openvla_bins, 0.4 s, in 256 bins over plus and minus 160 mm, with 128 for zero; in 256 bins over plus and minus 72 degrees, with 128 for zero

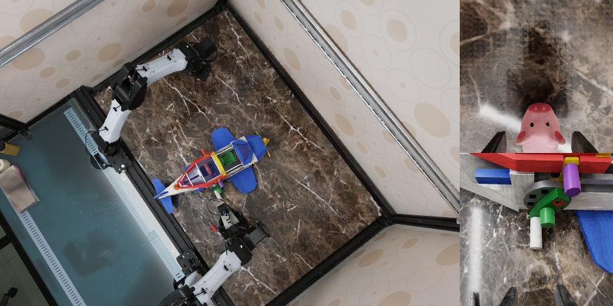R -12 222 1231, -33 -51 80, 88 -47 6, 31. L -127 -334 1383, 6 5 100, 91 40 -7, 52. Camera 1346, 0 -15 -99

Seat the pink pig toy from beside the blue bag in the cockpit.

128 128 128 128 128 128 82 127 129 130 128 128 129 143
